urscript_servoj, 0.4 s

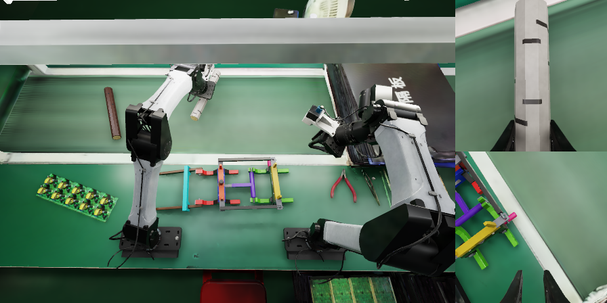R joints -13 83 71 -71 -28 -68, 280 -253 181, 21 44 -88, 84 -54 -7, 24. L joints -16 142 125 -46 2 3, 564 108 63, 42 -14 -90, -33 -94 0, 36. Camera 3 5 773, 38 2 -92, 1 -100 -2
servoj([-0.2291, 1.4550, 1.2380, -1.2390, -0.4912, -1.1853]) # right
rq_move(190) # right
servoj([-0.2721, 2.4748, 2.1745, -0.8109, 0.0294, 0.0507]) # left
rq_move(159) # left

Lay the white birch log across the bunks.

servoj([-0.3391, 2.1896, 1.9791, -0.8461, 0.1225, 0.2089]) # left
rq_move(255) # left
